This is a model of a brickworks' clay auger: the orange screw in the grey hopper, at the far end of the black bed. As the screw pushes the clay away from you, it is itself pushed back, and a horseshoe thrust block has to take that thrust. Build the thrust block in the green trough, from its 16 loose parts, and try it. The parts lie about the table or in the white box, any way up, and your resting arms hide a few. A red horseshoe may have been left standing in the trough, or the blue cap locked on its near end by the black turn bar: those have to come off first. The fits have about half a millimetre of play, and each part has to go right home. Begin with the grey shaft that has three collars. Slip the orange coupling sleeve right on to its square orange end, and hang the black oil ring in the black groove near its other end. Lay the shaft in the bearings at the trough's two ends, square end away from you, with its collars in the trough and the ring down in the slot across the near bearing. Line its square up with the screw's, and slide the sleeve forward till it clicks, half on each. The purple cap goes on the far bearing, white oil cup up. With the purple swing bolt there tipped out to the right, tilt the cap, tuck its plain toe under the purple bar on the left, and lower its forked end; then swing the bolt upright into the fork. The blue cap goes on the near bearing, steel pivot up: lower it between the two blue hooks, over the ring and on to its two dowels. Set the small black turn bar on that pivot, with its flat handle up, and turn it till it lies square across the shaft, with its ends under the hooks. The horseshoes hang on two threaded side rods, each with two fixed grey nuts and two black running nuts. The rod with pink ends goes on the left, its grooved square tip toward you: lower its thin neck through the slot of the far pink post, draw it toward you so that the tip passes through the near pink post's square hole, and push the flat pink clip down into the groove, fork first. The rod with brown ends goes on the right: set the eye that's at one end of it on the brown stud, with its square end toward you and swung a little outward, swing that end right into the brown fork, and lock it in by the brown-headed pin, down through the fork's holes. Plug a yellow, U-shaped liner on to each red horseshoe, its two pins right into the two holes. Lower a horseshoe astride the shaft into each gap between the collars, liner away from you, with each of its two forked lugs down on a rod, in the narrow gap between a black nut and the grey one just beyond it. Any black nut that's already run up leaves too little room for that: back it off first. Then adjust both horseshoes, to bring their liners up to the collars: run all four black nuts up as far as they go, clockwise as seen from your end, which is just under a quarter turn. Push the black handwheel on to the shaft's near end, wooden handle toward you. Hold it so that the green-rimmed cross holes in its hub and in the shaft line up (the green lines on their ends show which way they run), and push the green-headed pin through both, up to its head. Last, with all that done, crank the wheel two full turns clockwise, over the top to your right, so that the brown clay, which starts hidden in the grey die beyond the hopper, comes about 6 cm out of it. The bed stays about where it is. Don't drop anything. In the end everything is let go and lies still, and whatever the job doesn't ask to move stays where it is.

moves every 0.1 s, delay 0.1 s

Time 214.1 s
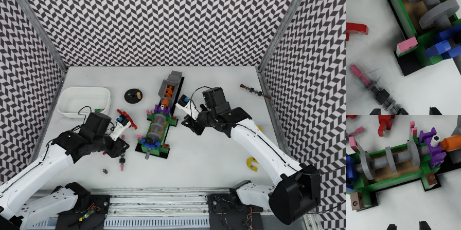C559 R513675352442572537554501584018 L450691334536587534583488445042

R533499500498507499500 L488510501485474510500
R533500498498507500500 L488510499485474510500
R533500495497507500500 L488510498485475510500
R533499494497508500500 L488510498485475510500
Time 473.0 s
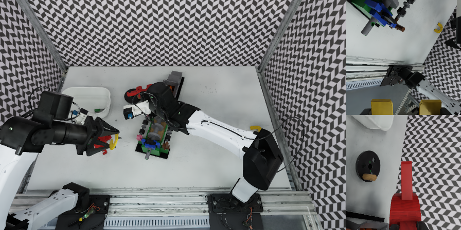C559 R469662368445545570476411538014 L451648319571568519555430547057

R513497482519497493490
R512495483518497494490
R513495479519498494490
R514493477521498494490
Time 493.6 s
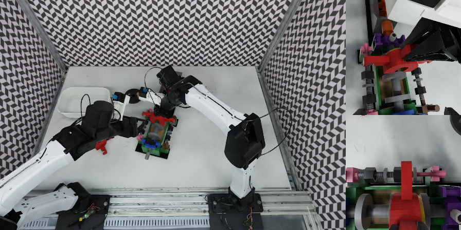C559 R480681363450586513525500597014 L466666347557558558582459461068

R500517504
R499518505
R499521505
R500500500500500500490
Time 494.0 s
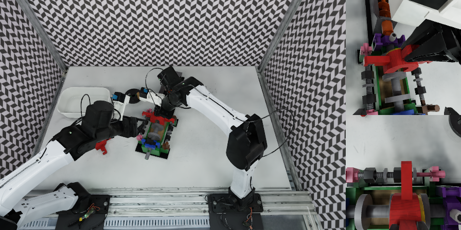C559 R481680363449585514525499597014 L466666347557558558582459461068

hold
hold
hold
R499501501498500497490
R499500503497500495490
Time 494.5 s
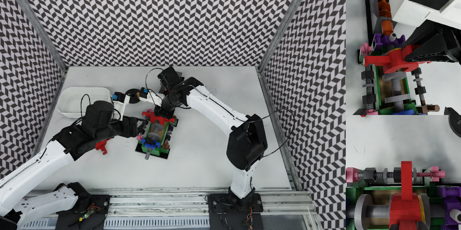C559 R481680363450585513525500597014 L466666347557558558582459461068

R498499505498500496490
R498503508499501497490
R501510506499501496490
R500511506499501496490
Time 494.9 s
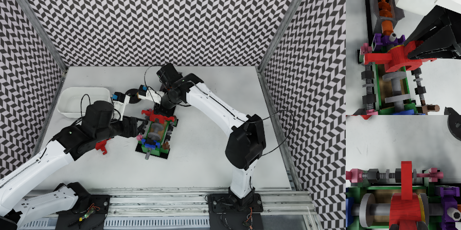C559 R481677363450586512525501597014 L466666347557558558582459461068

R499510507500501497490
R499510508
R498509509
R498509509
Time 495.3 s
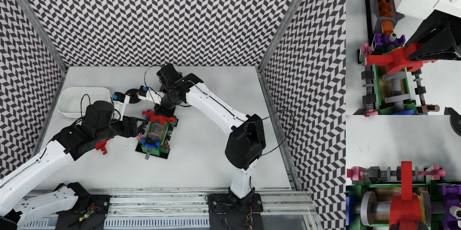C559 R481678363451587511525501597014 L466666347557558558582459461068

R499508508
R500504506
R500500504
R499498503
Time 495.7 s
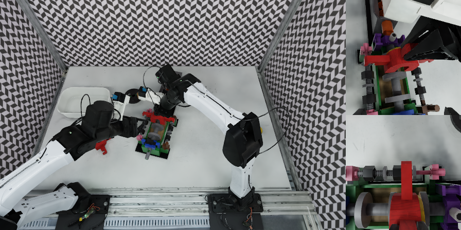C559 R481680364453588512526501597014 L466666347557558558582459461068

R499498502
R499498502
hold
hold
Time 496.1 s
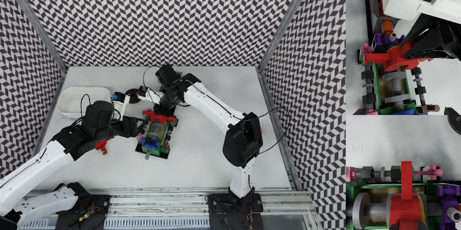C559 R480680365453587513526499597014 L466666347557558558582459461068

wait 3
R500502500
R500503500
R500504500
R501505499
R501507498
R501508498
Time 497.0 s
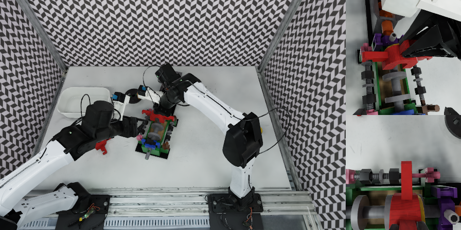C559 R480679365452587514526499597014 L466666347557558558582459461068

R502510497
R503511497
R503513496497500498490
R503512496497500498490
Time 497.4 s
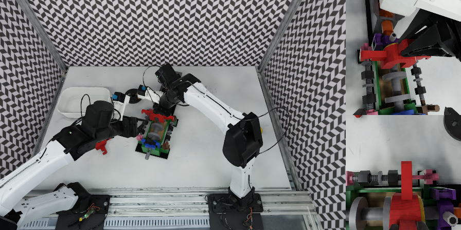C559 R480680366452586514526498597014 L466666347557558558582459461068

R503514496497500498490
R503516496
R503518496
R503518496
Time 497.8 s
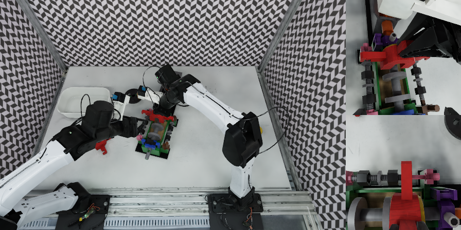C559 R479681366451586514526499597014 L466666347557558558582459461068

R500500500500500500490
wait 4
R501496498
R502491497
R503487495498500499490
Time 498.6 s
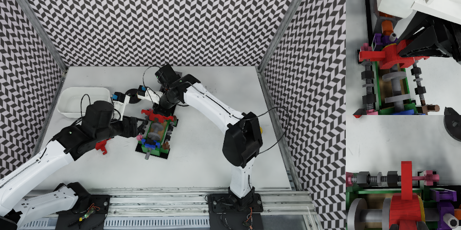C559 R479680366451586515526498597014 L466666347557558558582459461068

R505487493497500498490
R506493492497500497490
R507501492496500497490
R506508492496500497490
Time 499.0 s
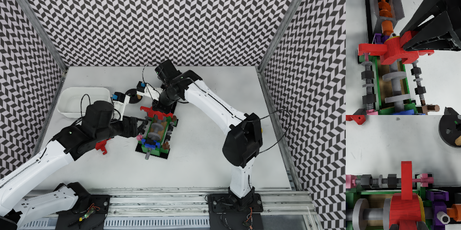C559 R479675366451586515526498597014 L466666347557558558582459461068

R504511494497500497490
R503512496497500498490
R504514496497500498490
R503516495497500498490
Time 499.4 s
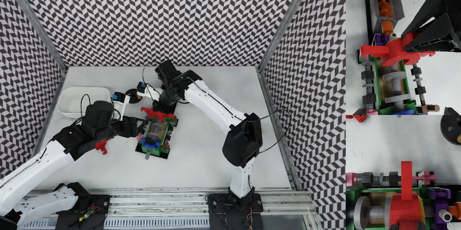C559 R480676366451586514526498597014 L466666347557558558582459461068

R503516496498500498490
R503513496
R502510497
R502507497
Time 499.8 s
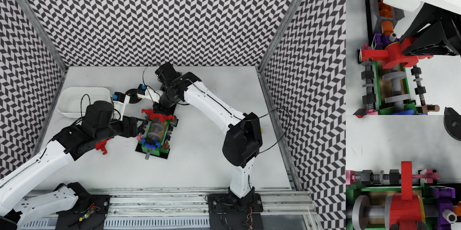C559 R480678365452587514526499597014 L466666347557558558582459461068

R502506497
R503506496
R503506496
R503504496
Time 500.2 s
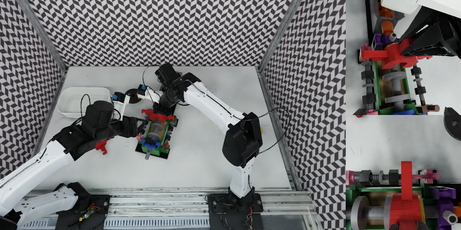C559 R480680365453587513526499597014 L466666347557558558582459461068

R501500498
R501498499
R500498499
R500498499
R500497499
R500497499
R500497499
R500497499
R500496499
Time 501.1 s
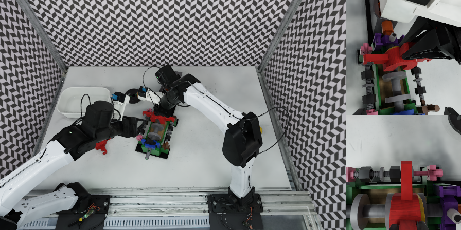C559 R480681365453587513526500597014 L466666347557558558582459461068

R500496500
R500497500
R500498500
hold
hold
